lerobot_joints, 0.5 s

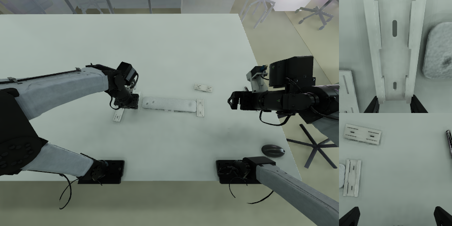R joints 4 64 52 -51 3 4, 269 -299 152, 46 -1 -89, -2 -100 0, 94. L joints -21 103 66 -52 0 -16, 294 198 37, 1 0 -100, -10 -100 0, 40. Camera 58 2 558, 36 0 -93, 0 -100 0
{"right_j1.pos": 4.3, "right_j2.pos": 64.2, "right_j3.pos": 52.2, "right_j4.pos": -51.0, "right_j5.pos": 2.6, "right_j6.pos": 4.4, "right_grip.pos": 99, "left_j1.pos": -20.8, "left_j2.pos": 103.1, "left_j3.pos": 65.9, "left_j4.pos": -52.1, "left_j5.pos": 0.2, "left_j6.pos": -15.6, "left_grip.pos": 42}

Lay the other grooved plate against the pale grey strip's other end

{"right_j1.pos": 4.3, "right_j2.pos": 64.2, "right_j3.pos": 52.2, "right_j4.pos": -51.0, "right_j5.pos": 2.6, "right_j6.pos": 4.4, "right_grip.pos": 100, "left_j1.pos": -23.3, "left_j2.pos": 106.0, "left_j3.pos": 64.5, "left_j4.pos": -48.7, "left_j5.pos": 0.0, "left_j6.pos": -18.9, "left_grip.pos": 0}
